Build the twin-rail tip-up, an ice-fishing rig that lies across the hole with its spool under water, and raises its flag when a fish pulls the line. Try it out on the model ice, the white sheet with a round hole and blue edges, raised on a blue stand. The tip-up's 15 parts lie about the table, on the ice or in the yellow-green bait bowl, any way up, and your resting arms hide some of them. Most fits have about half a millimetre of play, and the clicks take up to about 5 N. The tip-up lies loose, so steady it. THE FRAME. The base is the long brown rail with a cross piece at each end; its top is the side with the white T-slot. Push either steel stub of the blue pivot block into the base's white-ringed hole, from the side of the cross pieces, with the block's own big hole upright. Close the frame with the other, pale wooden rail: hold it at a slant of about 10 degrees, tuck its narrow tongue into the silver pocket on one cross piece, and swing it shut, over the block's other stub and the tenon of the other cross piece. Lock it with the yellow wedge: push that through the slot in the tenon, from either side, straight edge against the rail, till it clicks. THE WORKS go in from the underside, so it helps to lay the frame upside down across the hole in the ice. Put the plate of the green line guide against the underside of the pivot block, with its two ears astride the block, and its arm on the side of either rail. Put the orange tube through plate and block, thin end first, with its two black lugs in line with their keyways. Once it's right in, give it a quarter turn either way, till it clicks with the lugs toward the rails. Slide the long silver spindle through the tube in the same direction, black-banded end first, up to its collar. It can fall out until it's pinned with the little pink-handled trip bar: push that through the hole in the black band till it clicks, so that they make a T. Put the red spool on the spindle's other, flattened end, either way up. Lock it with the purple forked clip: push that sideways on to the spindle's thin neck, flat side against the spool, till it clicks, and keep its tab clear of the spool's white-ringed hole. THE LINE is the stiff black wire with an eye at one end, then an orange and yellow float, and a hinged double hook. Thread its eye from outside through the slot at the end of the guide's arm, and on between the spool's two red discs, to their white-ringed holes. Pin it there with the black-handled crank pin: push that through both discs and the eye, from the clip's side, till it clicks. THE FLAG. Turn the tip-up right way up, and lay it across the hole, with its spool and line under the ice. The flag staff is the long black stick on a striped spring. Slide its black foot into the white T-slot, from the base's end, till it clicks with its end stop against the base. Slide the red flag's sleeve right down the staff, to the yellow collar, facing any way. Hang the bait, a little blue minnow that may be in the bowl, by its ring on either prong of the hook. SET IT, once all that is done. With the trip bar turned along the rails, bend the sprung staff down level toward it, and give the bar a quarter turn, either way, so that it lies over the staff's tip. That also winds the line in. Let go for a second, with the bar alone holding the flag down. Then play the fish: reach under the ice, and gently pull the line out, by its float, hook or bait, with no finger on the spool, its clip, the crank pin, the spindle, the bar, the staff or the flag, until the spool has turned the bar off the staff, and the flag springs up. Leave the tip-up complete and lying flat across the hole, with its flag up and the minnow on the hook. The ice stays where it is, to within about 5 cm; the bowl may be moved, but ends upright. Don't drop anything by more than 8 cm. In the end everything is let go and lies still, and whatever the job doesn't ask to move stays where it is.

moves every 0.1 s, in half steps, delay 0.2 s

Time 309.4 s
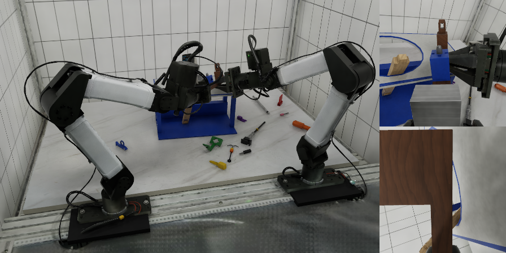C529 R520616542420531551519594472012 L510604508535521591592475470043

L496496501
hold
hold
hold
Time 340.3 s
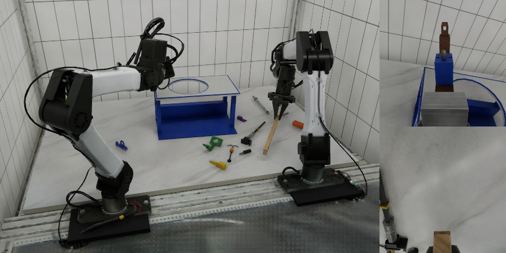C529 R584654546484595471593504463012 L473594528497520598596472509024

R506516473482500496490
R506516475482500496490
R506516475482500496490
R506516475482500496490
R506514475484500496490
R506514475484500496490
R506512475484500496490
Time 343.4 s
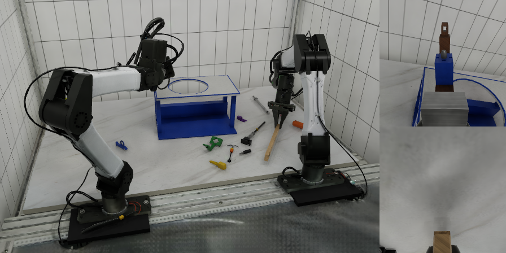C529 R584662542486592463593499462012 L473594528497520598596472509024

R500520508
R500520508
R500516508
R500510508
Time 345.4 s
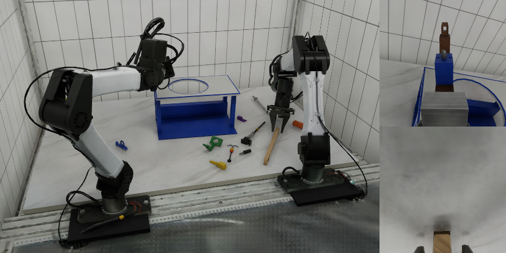C529 R584666543486592463593499462030 L473594528497520598596472509024

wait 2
R502482509
R505468513
R508454518
R509448514
R508446508
R509448504494500501500
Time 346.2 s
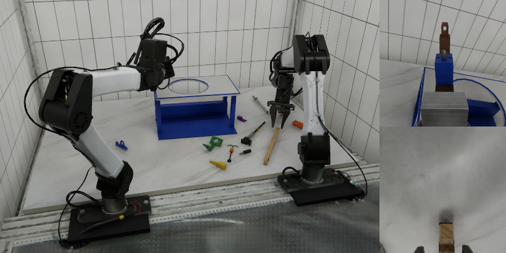C529 R585661547485593466592501461030 L473594528497520598596472509024

R507464495492498500500
R504478491492498500500
R501490486494496501500
R501494488496496501500
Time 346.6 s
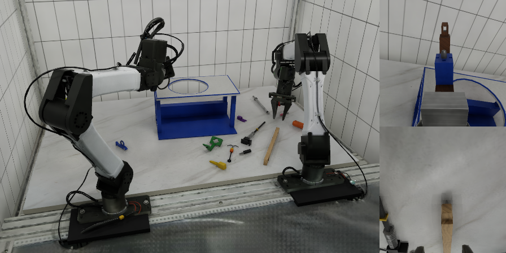C529 R586655549485593466592500460030 L473594528497520598596472509024

R501494494
R501496494
R501496494
R501496494
R501496494
R501496494
R501496494
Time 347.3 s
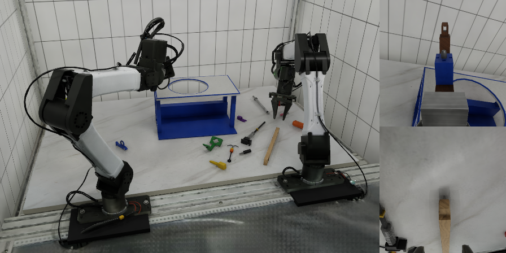C529 R586655548485592465592500461030 L473594528497520598596472509024

R501496496
R501496496
hold
hold
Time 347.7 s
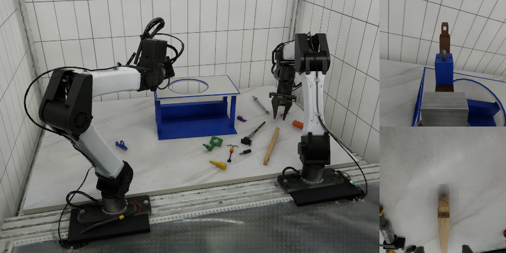C529 R586655548485592464592500462030 L473594528497520598596472509024

hold
R489492487505500495500 L513502495501506504490
R479488477509498488500 L525504489501514506490
R466482462518496482505 L539506480500524510490
R453472463530494476505 L553508473501532515490
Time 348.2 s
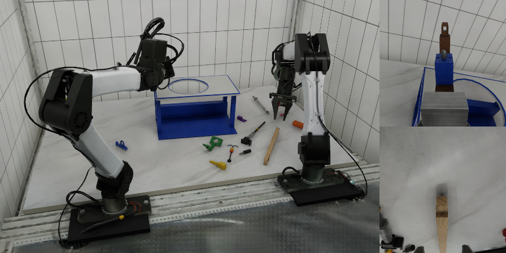C529 R586655546486591462593499462030 L473594528497520598596472508024

R450472456543496475506 L565514467500540520490
R455478455549500474500 L571522467499544524490
R471490475541506481500 L555524475497536522490
R474496478545508483500 L558526472497538522490
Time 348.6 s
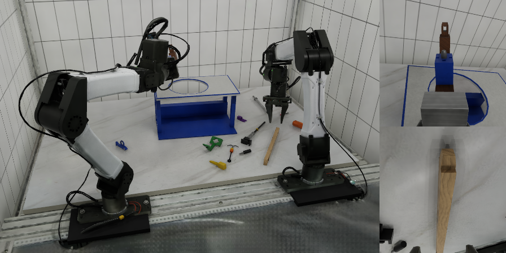C529 R578652533501596472595490469037 L482592523513519597597477492024

R477504476548508486500 L562526469499540524490
R482504478540508488500 L552528471497534522490
R481500485544508496505 L554530469497536522490
R485504495546510498505 L550530470497534522490
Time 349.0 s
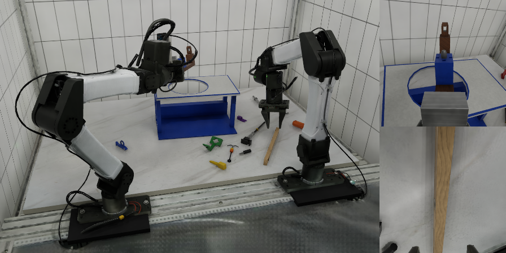C529 R575652522509599486594487470037 L490592520528519594596485475024

R487510485544508497500 L547530472498532520490
R483506492541508501500 L545528471496532520490
R487504505538510502500 L539528474496528518490
R488506508534510504500 L534524477496524516490
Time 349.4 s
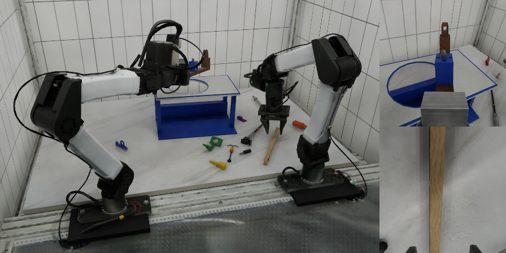C529 R575654516512599502594489467041 L497594517539522590592491462024

R488504508530508505500 L531520480499520514490
R489500514525508506500 L522516486500516510490
R488500516525506506500 L519514488500514510490
R489502514523506505500 L519514488498514510490
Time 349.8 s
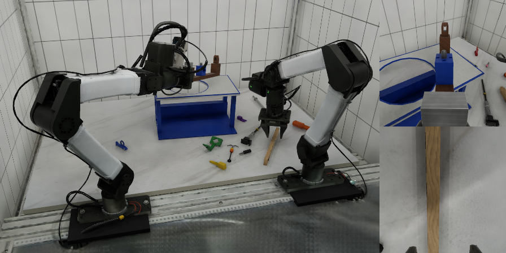C529 R575655513513599510593491465041 L500595514546524586589495454024

R488504508525504508500 L523514487498514510490
R490502508525506508500 L525514487498516510490
R489498514521506507500 L521510490500514508490
R487496520517506506500 L513508495501510506490
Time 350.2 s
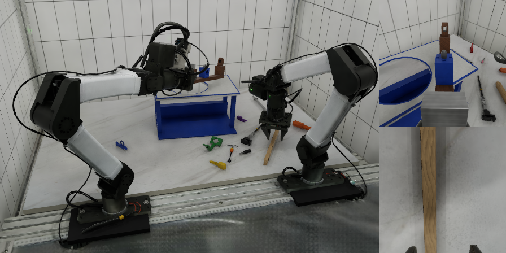C529 R575657512512598515593494464041 L502596513549526583587497450024

R487494522515504505500 L511506496499506504490
R487496520515504505500 L509506498499506504490
R488496518513502505500 L509506498499504504490
R488496518513502505500 L508506500499504504490
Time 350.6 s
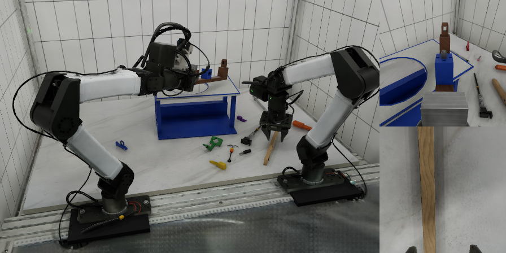C529 R575657512512598517593495463041 L503596512550526582585498448024

R488494518513502505500 L508506500499504504490
R488494518513502505500 L508506500499504504490
R488496518513502505500 L508506500499504504490
R490496518513504505500 L508506500
R490496518511504505500 L506506499
R490496516511504505500 L505502497
R488496516511502505500 L502498498
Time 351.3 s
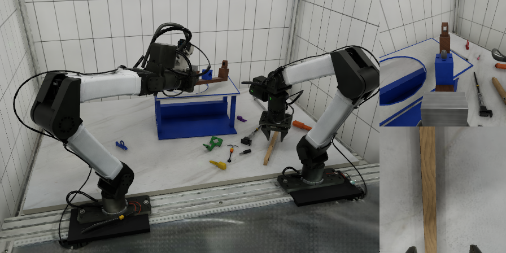C529 R575657512512598518593495463041 L504598512551527582585499447024

R490494516511502505500
R488494516511502505500
R488496516511502505500
R490496516511502505500
R490496516511502505500
R488494516511502505500
R488494516511502505500
R490496516511502505500
R490496516511502505500
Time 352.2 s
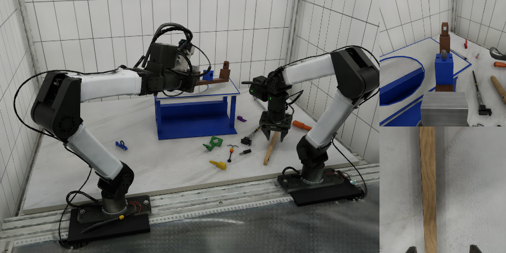C529 R575657512512598518593495463041 L504597512552527581584499446024

R490496516511502505500
R488496516511502505500
R488494516511502505500
R491496514511502505500
R493496513509502504500
R493496513509502504500
R492514517509502504500
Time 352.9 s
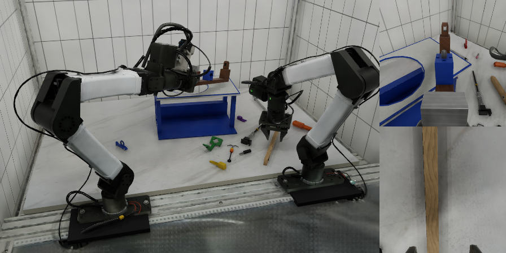C529 R574657513512597519593496463041 L504597512552527581584499446024

R491530521509502504500
R491530521507502504500
R490528524507502504500
R490524526509502504500
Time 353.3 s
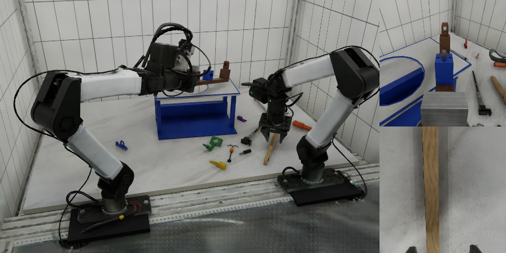C529 R575660512512598519593496463041 L504597512552527581584499446024

R493520523509500504500
R495518521507500504500
R495516523509500504500
R493518521507500504500
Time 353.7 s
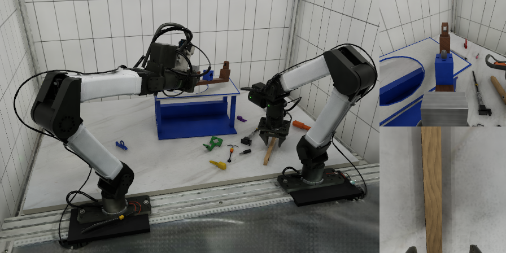C529 R574664514511597520593497463041 L504597512552527581584499446024

R494518517507500504500
R494516519507500504500
R496516520507500504500
R494512519505500503500
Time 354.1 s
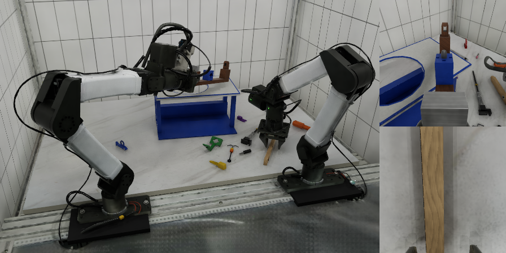C529 R574666515511597520593497462041 L504597512552527581584499446024

R495508515505498503500
R493502515505498503500
R493500513505500503500
R493500511
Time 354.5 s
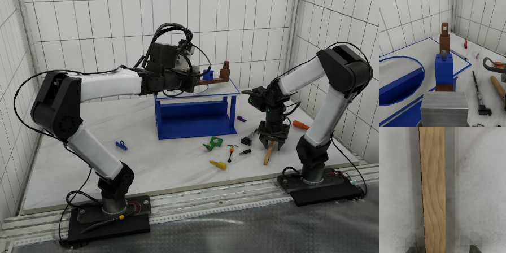C529 R574668515511597520593497463041 L504597512552527581584499446024

R493500511
R493500511
R493500511
R496500509
R497502505
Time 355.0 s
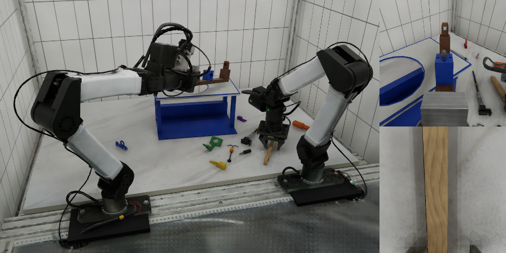C529 R574668516510597521593498463041 L504597512552527581584499446024

hold
hold
R500500500500500500460
R500498500500500500460
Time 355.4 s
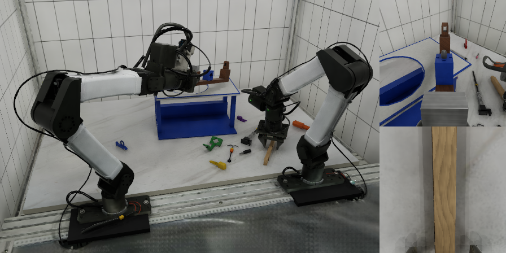C529 R573668517509597523593500463041 L504597512552527581584499446024

R500498498500500500481
R500498500500500500490
R500498500500500500489
R500498500500500500489
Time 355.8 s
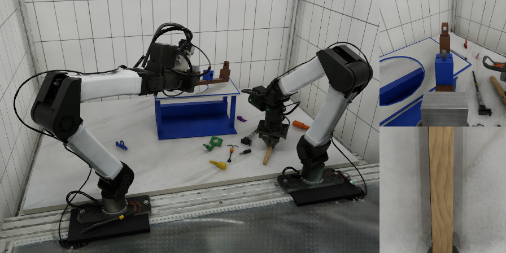C529 R574668517509597523593500463012 L504597512552527581584499446024

R498478498
R498456498
R491424504507492497490
R482396514515486495490
R477384519523476491490
R480382518526470483490
R484384515529466480490
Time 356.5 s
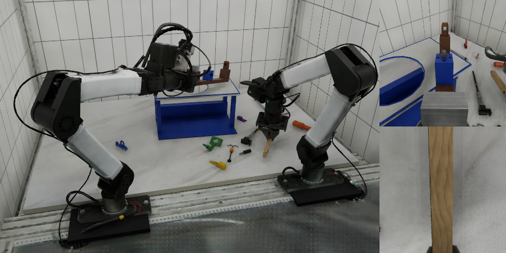C529 R570655519508595529595502468012 L504597512552527581584499446024

R486384515532464478490
R488388516533464479490
R488392518535464479490
R487402520537462482490
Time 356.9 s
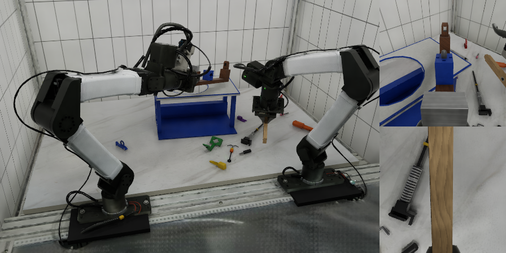C529 R566639521508590544599499486012 L504597512552527581584499446024

R485410523536462484490
R480416526538460484490
R472414533540460486490
R466410533544460487490
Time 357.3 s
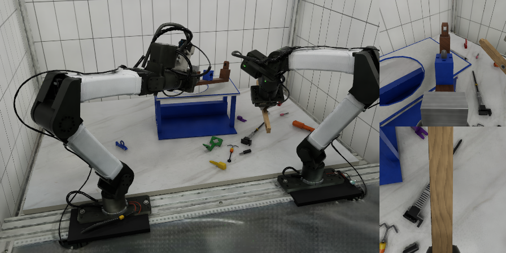C529 R563629523505582557599491504012 L504597512552527581584499446024

R462404534545462490490
R460396534547462490490
R460392532549464491490
R460390530549462493490
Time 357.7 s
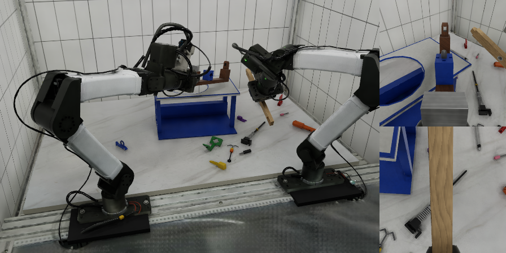C529 R560622526499573568596481521012 L504597512552527581584499446024

R459390530549462493490
R456394531546460494490
R450400530544458496490
R446406529542456497490
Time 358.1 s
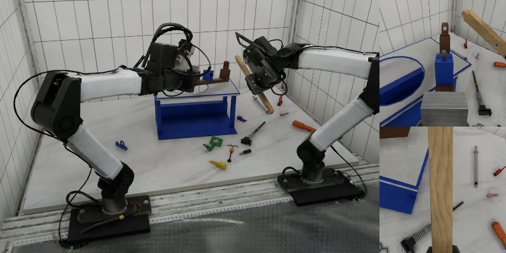C529 R555611530489559580587468536012 L504597512552527581584499446024

R444412529541452499490
R447414527541452499490
R450416524544452497490
R449412517546454496490
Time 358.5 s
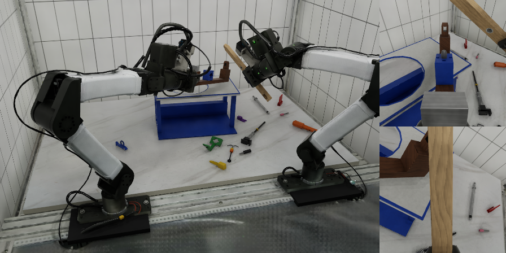C529 R549603534475548584577456547012 L504597512552527581584499446024

R452410514550454497490
R455406510552456497490
R459402509554458498490
R455400508554456498490
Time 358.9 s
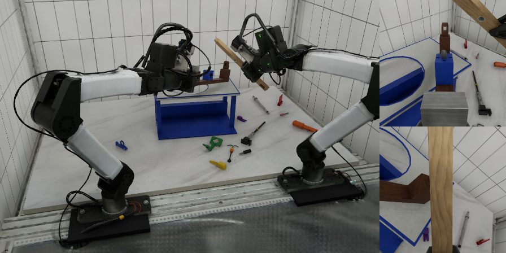C529 R545597537462537585563443553012 L504597512552527581584499446024

R453400508552456497490
R447408507550452497490
R441414507548450494490
R441414507548448494490
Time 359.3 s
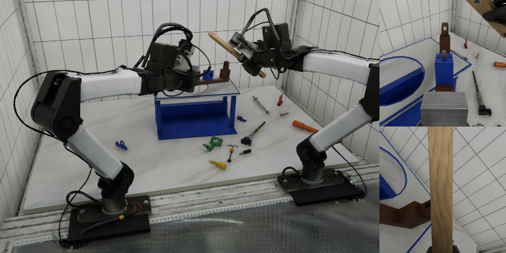C529 R541589540449524583550430551012 L504597512552527581584499446024

R442408503550448497490
R447398498553448500490
R450394493557446501490
R457398492557448501490
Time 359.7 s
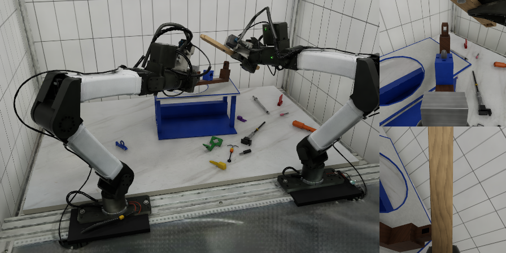C529 R535588545435520574533420550012 L504597512552527581584499446024

R459404489560448499490
R462414487560450497490
R464424486560450497490
R464442486558450497490
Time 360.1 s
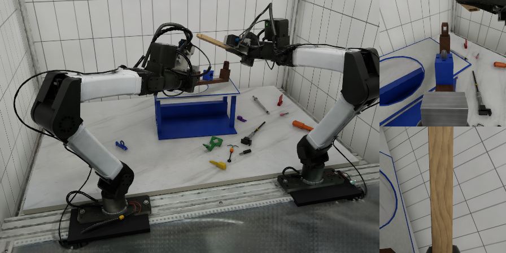C529 R530583548422511562520411541012 L504597512552527581584499446024

R466454486556452496490
R473454482548462498490
R478456481541468501490
R482456480538472502490
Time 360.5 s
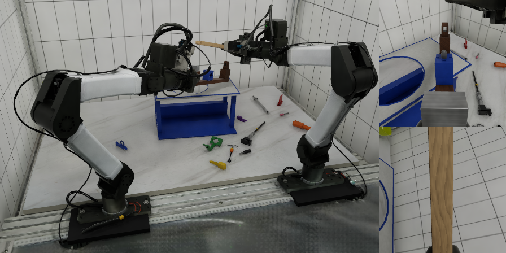C529 R527585550412507547508405529012 L504597512552527581584499446024

R485462484534476504490
R487468487530478503490
R489470487528480504490
R490474488526480504490
